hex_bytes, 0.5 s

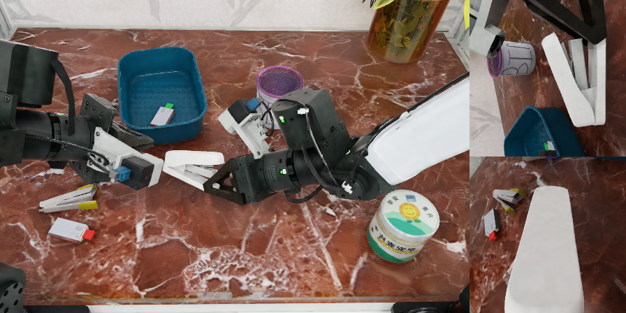R -19 499 367, -83 53 17, 50 58 65, 29. L -120 421 384, 68 57 47, -30 80 -52, 0. Camera 571, 2 76 65, 100 -2 0

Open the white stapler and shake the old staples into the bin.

8037F580480F804805FFF7F97F87FE800800800FFF
